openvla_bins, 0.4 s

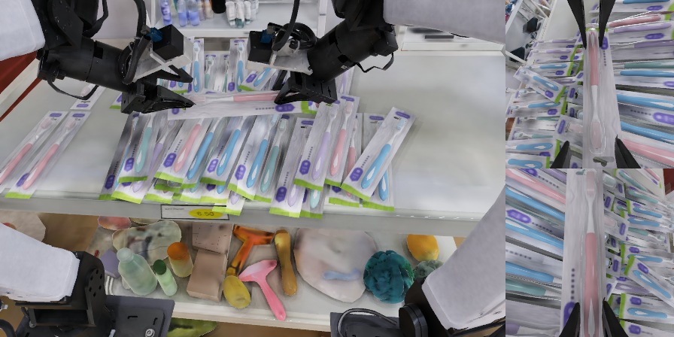R 46 -124 559, -58 28 77, -5 -95 31, 19. L -109 -125 544, 78 14 61, 4 96 -28, 39. Camera 417, -5 -69 -72

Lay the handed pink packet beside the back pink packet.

128 128 128 128 128 128 36 135 129 133 128 128 128 95
